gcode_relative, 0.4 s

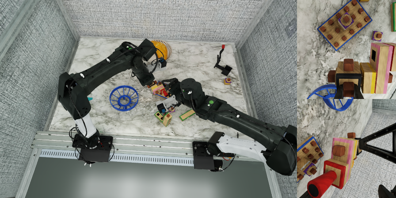R 232 -55 201, 64 57 -51, 28 44 85, 78. L 272 29 187, 11 -34 -93, -87 -49 8, 13. Camera -173 11 865, 46 3 -89, 6 -100 0

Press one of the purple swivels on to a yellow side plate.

T1 G91 G1 X37.6 Y-87.8 Z-21.2 A1.0 B15.7 C-27.4 S77.5
T2 G91 G1 X0.1 Y-5.2 Z0.5 A1.1 B-3.2 C-1.1 S0.0
